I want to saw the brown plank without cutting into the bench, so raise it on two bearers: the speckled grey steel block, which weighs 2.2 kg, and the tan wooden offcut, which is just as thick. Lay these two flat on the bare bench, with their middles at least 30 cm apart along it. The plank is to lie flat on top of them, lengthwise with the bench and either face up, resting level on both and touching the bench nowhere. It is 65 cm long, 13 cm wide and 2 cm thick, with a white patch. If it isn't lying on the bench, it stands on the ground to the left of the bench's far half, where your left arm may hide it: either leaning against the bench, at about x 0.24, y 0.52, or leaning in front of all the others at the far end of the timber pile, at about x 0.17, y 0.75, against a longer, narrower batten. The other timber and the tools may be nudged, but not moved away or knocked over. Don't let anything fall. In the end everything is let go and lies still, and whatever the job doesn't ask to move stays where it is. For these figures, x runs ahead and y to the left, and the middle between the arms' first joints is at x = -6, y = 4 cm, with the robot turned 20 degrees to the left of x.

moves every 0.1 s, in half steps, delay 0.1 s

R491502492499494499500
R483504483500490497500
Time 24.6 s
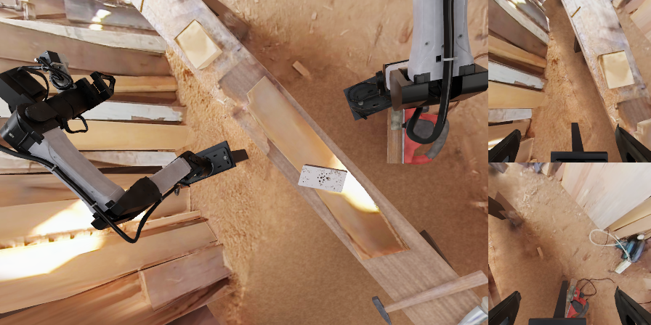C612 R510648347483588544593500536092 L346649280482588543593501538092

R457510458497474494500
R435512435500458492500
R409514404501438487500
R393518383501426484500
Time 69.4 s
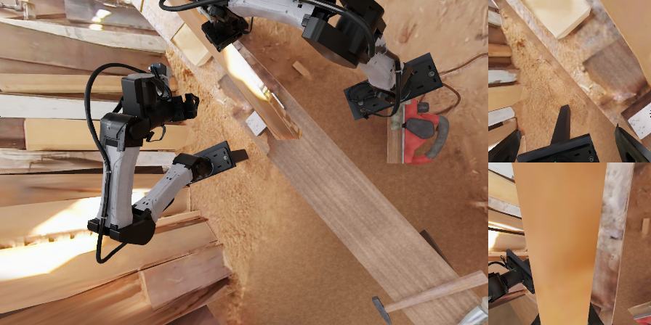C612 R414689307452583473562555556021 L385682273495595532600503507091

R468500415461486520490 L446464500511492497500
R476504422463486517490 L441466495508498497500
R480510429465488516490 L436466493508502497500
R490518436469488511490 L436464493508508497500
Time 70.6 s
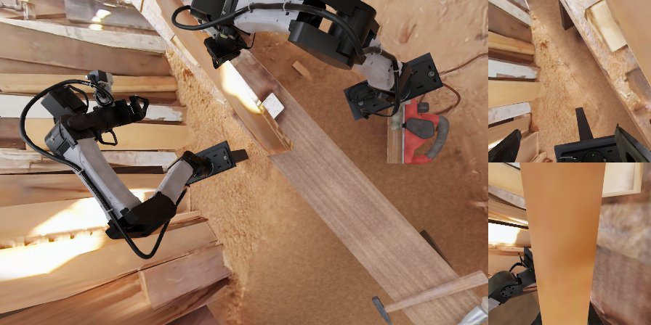C612 R408698298443572460556569546021 L353671270493593535598501519091

R503518460489486506490 L489486503506508497500
R503516460489486506490 L496488504507508499500
R503516460489484506490 L496488504506508500500
R504518462490484504490 L494488503504506499500
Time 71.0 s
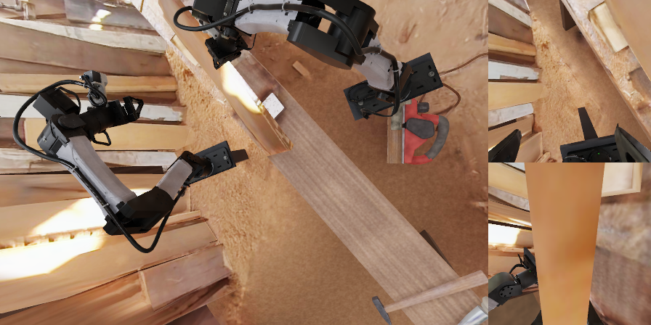C612 R407699298443572460556570546021 L349670269493593536599500517091

R504520462490486504490 L493488504504504499500
R504520462490486504490 L493490504506504497500
R504520462490486504490 L499490504506504497500
R505520463492486503490 L504492504506504497500
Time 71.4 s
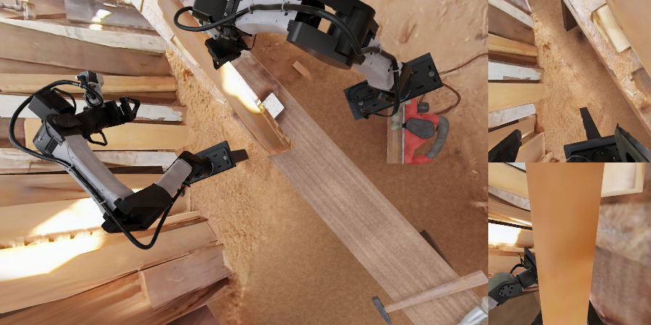C612 R407700298442571460555570546021 L347669269493593536599501517091

R505520463492486503490 L507492504506504497500
R505520463492486503490 L507492504506504497500
R505520463492486503490 L507492504
R505520463492486503490 L507494504
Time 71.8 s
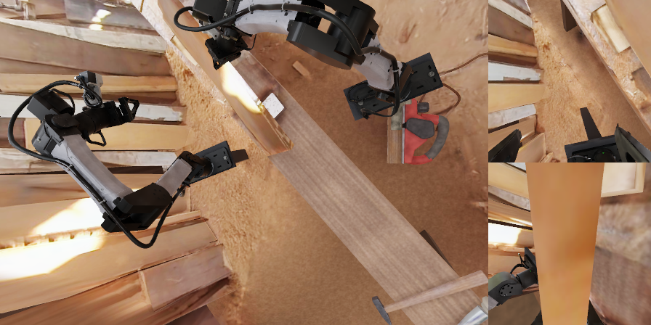C612 R407700298442571460555570546021 L347669269494593536599500516091

R505520463492486503490 L507494504
R508518466492488500490 L507494504
R508516472493490499490 L508494503
R510516479494492497490 L507494504
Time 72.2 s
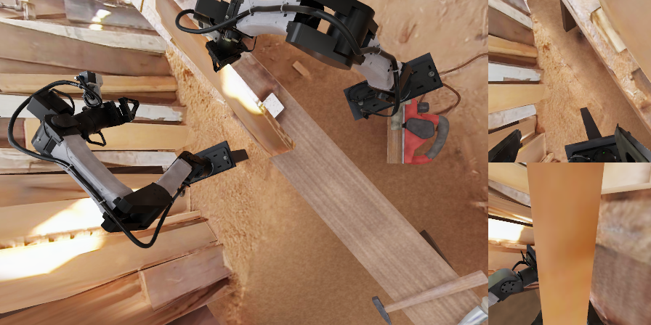C612 R407700296442569457551572546021 L347669269494593536599500515091

R508514486496494496490 L507494504
R508514486496496496490 L507494504
R507514487497496497490 L508494503
R507514487496496496490 L507494504
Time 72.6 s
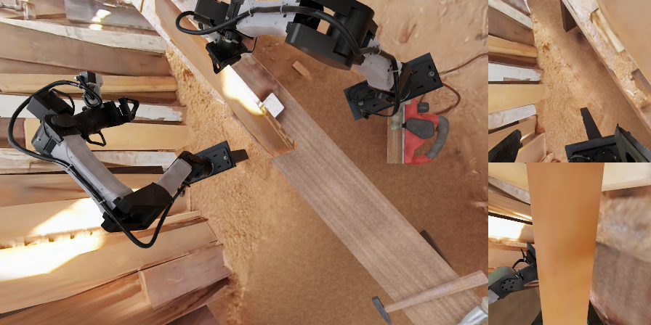C612 R407700295442568456551573546021 L347669269494593536599500515091

R508514489496496496490 L507494504
R508514489496496496490 L506494503
R508514489496496496490 L506494503
R508514489496496496490 L506494503
R508514489496496496490 L506494503
R508514489497496497490 L506494503
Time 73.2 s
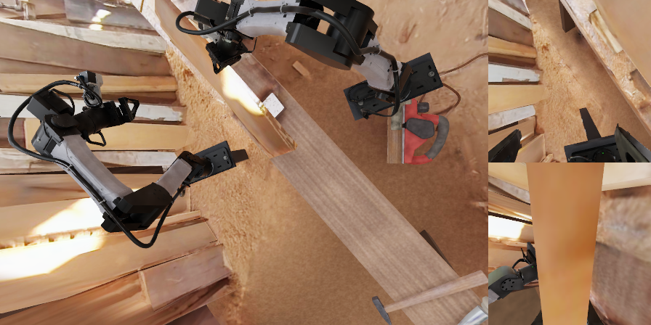C612 R407700295442568455550573546021 L347669269495593537599500515091

R507514490 L506494503
R507512493 L504496501
R506512494 L504496501
R506512494 L503496500
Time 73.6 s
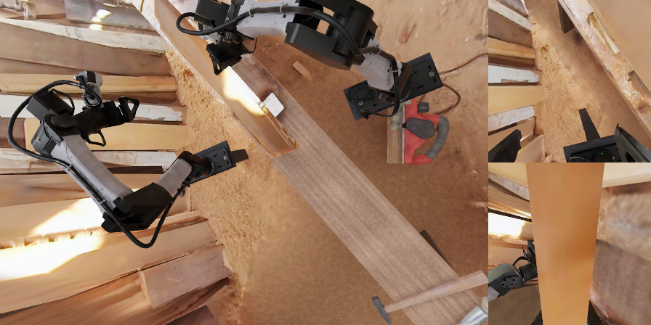C612 R407700294442567454549574546021 L347668270496593537599499515091

R506512497
R506512497
R506512497
R506512497
R506512497
R506512497
R506512497
R506512497
R506512497
R504510499
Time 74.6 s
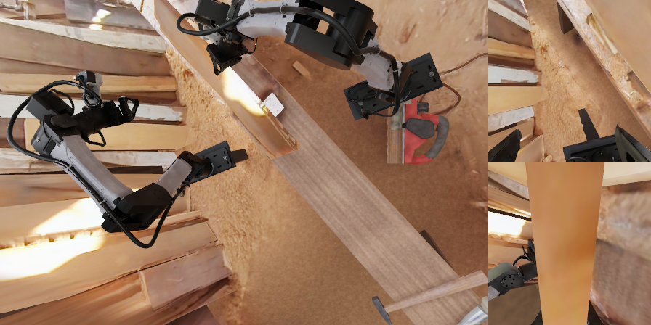C612 R407700294442567453549574546021 L347668270496593538599499514091

R504510499
R503510500
R503510500
R506512500497502497490
R506514500494502500490
R510522504487504507490
